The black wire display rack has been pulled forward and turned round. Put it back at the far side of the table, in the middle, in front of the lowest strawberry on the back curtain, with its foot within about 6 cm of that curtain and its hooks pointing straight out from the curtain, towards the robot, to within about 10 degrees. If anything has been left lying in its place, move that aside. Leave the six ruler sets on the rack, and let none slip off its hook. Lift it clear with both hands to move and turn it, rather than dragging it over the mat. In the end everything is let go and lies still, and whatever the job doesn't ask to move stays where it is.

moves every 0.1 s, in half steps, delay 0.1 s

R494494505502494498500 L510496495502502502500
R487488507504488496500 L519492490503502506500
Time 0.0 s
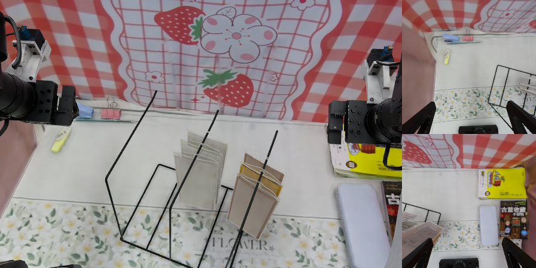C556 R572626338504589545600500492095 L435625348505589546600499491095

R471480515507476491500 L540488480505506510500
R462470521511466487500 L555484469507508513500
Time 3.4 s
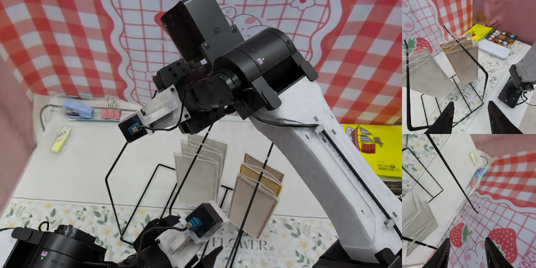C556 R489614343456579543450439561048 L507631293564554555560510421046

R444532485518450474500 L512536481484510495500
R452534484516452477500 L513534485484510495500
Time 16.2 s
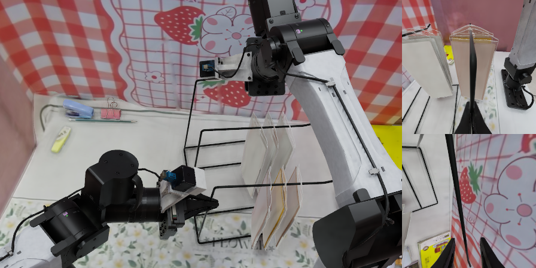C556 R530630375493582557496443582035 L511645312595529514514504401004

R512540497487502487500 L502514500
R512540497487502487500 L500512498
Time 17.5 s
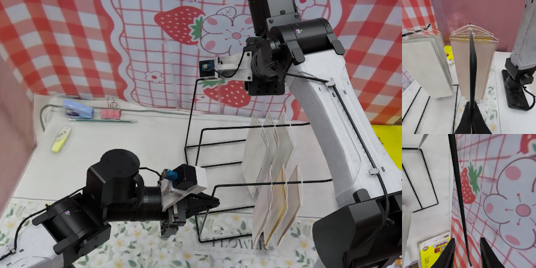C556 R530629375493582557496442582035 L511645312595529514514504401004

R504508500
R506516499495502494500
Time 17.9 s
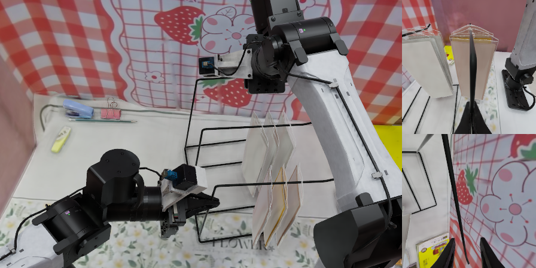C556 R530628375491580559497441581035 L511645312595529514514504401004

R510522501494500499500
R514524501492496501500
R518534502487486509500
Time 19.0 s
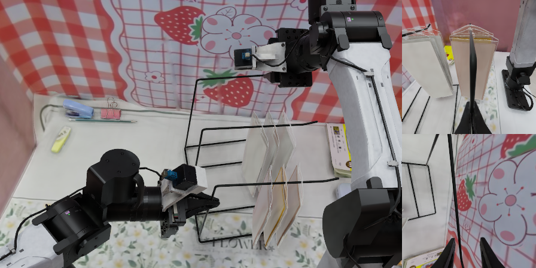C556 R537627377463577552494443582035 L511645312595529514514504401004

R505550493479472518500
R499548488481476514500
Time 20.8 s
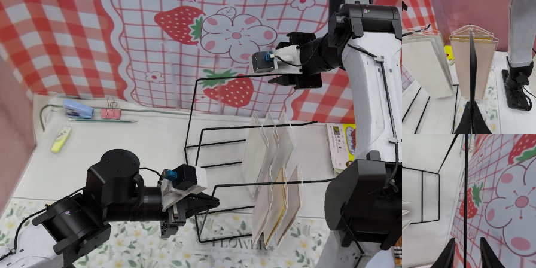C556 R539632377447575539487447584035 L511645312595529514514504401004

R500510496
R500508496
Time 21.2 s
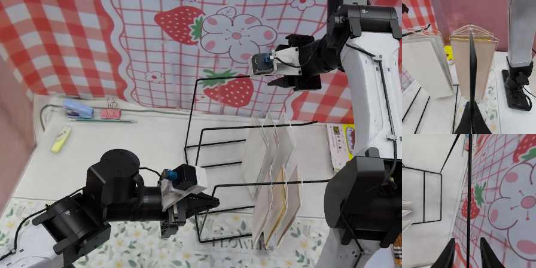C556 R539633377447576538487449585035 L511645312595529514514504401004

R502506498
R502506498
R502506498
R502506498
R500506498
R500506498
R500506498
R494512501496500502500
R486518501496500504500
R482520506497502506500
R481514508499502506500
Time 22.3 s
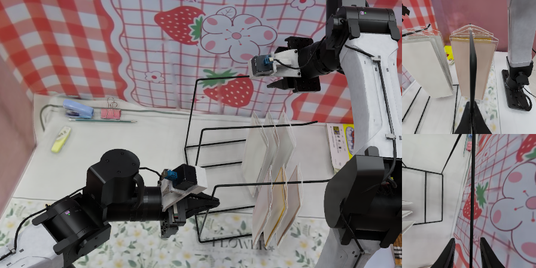C556 R538636376447577536487451586035 L511645312595529514514504401004

R483502510503502506500
R487496509503502506500
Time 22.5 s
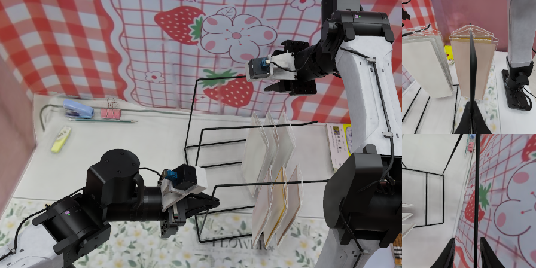C556 R537637377446576535487451586035 L511645312595529514514504401004

R493494507502504504465
R494492505502502504465
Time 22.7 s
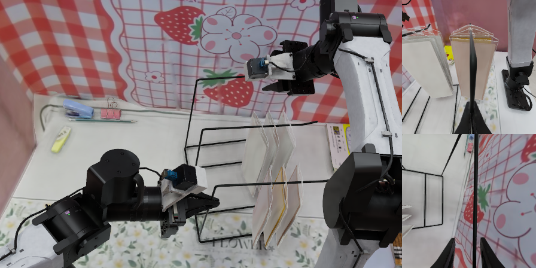C556 R537637377446576536488450586025 L511645312595529514514504401004

R494494503500502502485
R495500492
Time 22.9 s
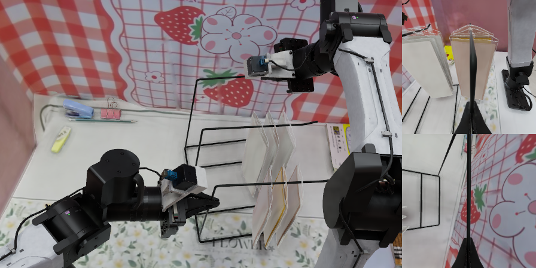C556 R536636379445575538488448585003 L511645312595529514514504401004

R495500492
R495500492
R495492492 L500490500
R495484494 L500482500
R498474496496502498498 L500472498500500496497
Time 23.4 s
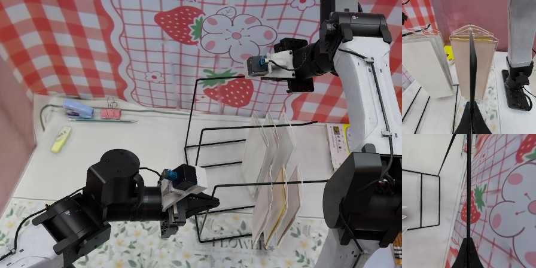C556 R536636379445575538488449585003 L511645312595529514514504401004

R500464496497504494498 L500462498
R501452494499504492498 L500456496499500492497
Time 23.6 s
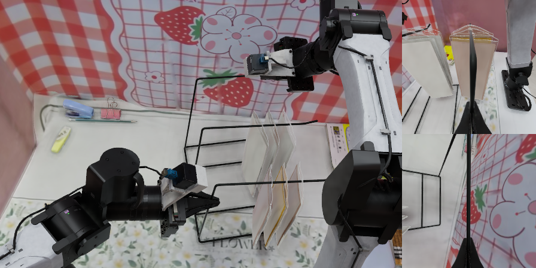C556 R536635379445575536488450586003 L511644313595529515514504401004

R501444492499502492498 L499450494497502490497
R501452492499502492498 L499456494497502490497
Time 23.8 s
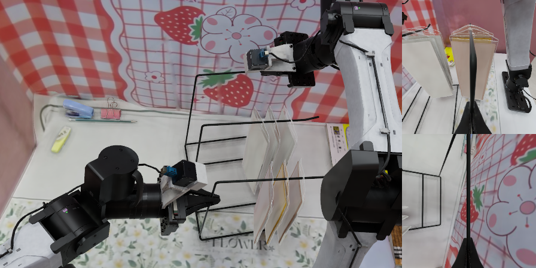C556 R536631379446576537487450585003 L511641313595527515514504401004

R503464490499504494498 L499462492495502492497
R505480488 L499474490493502495497
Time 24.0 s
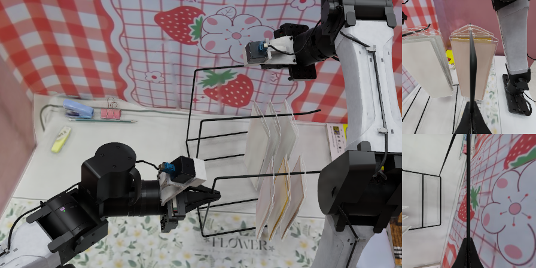C556 R536628379448577537486449585003 L512639313595526515515505401004

R503486490 L499480490494502497497
R503484492 L499488494
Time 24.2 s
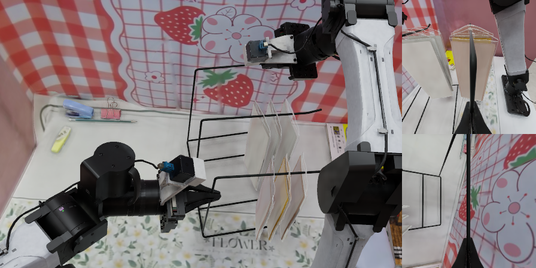C556 R536628379448577537486450586003 L511639313596525515514504401004

R505482493 L500494496
R505480493502504500498 L502498498496500498497
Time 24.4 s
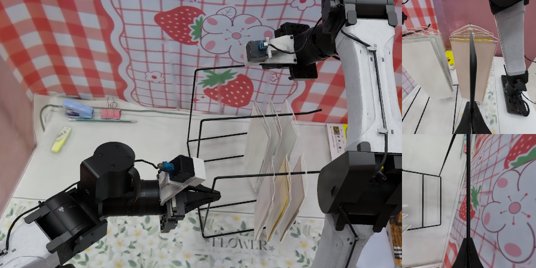C556 R536628379448577537486450586003 L511639313596525515514504401004

R505480493
R501482494
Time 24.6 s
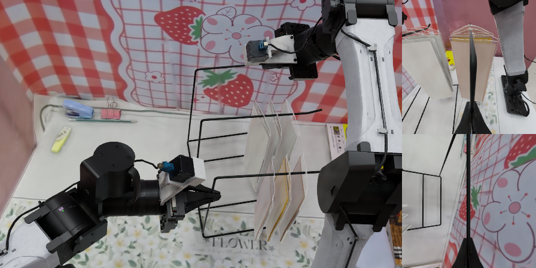C556 R536628379448577537486450586003 L511639313596525515514504401004

R501482494
R501482492
R501482492
R501482492
R501482492
R501482492
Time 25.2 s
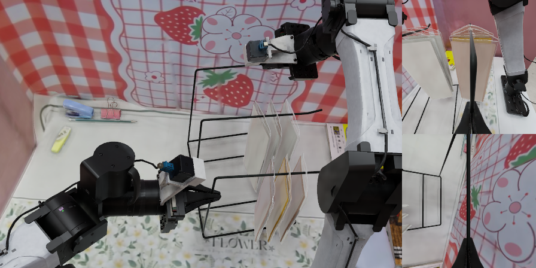C556 R536628379448577536486451586003 L512639313596525514514503401004

R499482492
R499480492
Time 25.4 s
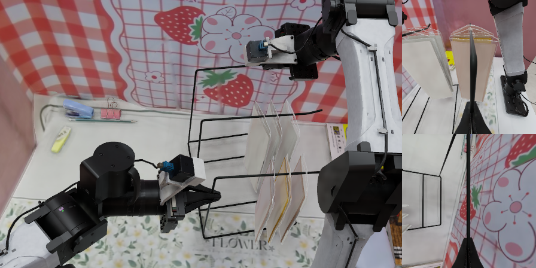C556 R536628379448578536487451586003 L512638313596525514514503401004

R499480494
R499480494
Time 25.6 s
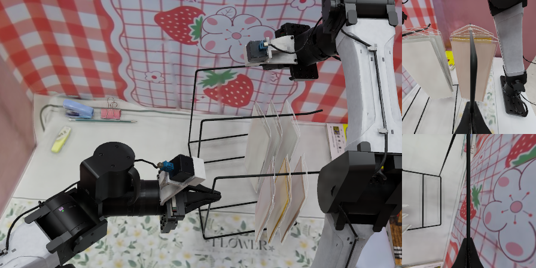C556 R537629379449578536487451586003 L512638312596525514514502401004

R499480494
R497478494
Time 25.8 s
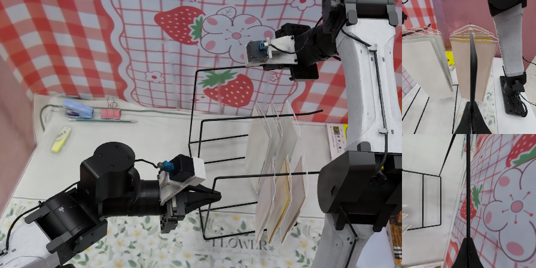C556 R537629379449578536487451586003 L512638312596525514514502401004

R497478494
R503480494504504502498 L496500500
R509480493504508500498 L492502501
R515480491502512500498 L484506503500498502497
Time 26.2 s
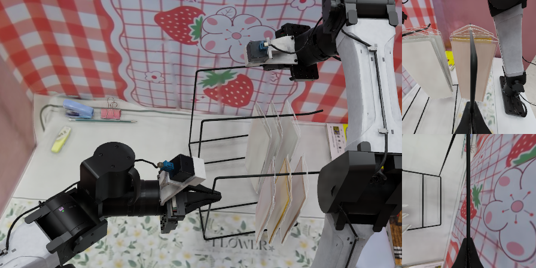C556 R537629378449578536487452587003 L512638312596525514514502401004

R521478488502518500498 L477510508
R529472485500526500498 L469510515502494502497
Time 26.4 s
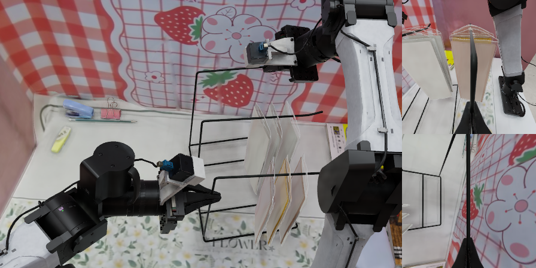C556 R537630378449579535488454588003 L511638312596525513513499401004

R538470481500532498498 L462512519504494502497
R546466474498540496498 L456516528506492503497
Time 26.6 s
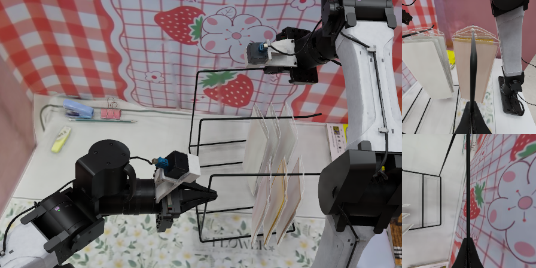C556 R538631378450579535491455589003 L509638313596524514514499401004

R554470469496546496498 L455520534506492503497
R555472467494550497498 L456526542507492505497
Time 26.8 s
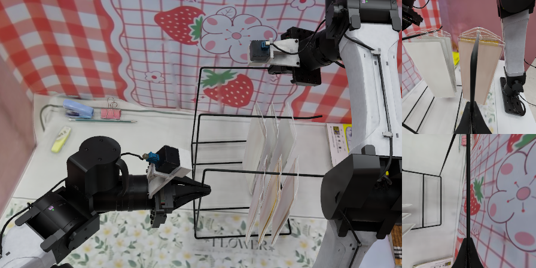C556 R541630377454580539501456590003 L506637316596522516517499401004

R555476463490550497498 L456528548505492508497
R551476459488550499498 L459518554508492505497
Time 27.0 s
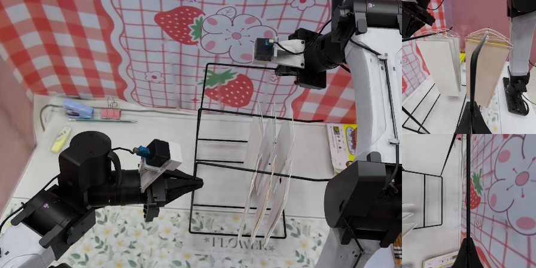C556 R544630376458581541508458590003 L503637319596521518518499402004

R546478458488550499498 L459504558512494503497
R544476452488552501498 L461498560514494503497
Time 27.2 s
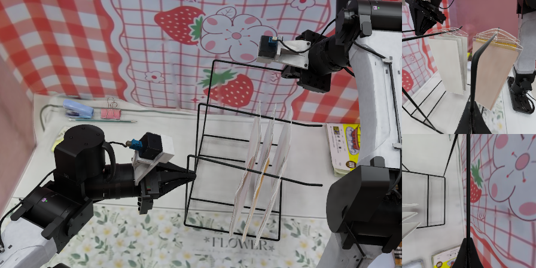C556 R548631374464583542520463591003 L500638324596521520521499402003

R538472450490552501498 L463494561514494503497
R531472447488550503498 L467494561516496503497
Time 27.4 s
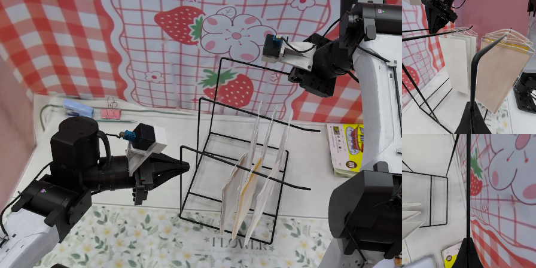C556 R550631373468584543529466589003 L497638328595521522522499403003

R527476445486550505498 L467496563516496501497
R523482442485548507498 L470496567516498501497
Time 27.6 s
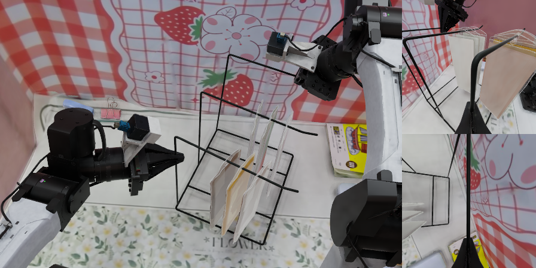C556 R552631371472585544539468586003 L495638333595520523524499403003

R519484438483548510498 L472496567514498501497
R513482441485548509498 L476494570514498501498
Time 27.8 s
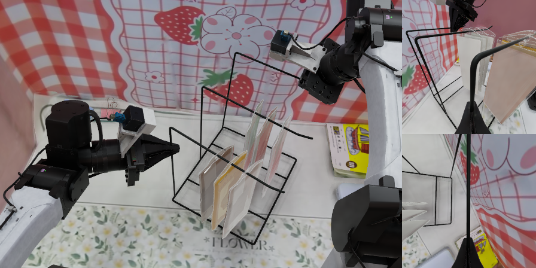C556 R555631368477587543551473582003 L493639339595519524525500403003

R507480439487548511498 L476492572514496501498
R503482440487548511498 L479492578514496501497
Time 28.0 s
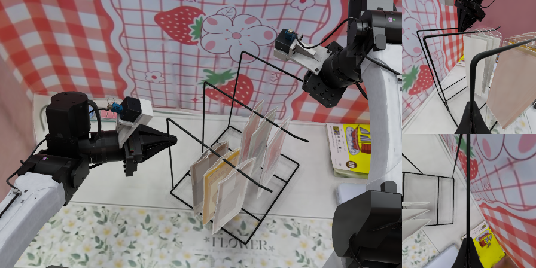C556 R556631366480588543560476577003 L491639344595518524524500403003

R497482440487548513498 L479492580514494501497
R493484442487548515498 L481492584512494501497
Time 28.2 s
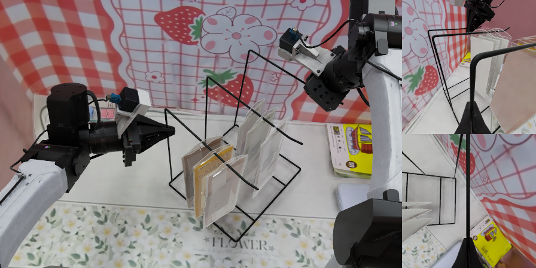C556 R557631363484589543569479570003 L490639350595517524525500403003

R487484443487548515498 L483494584510494501497
R483484443487548517498 L487494585508494501497
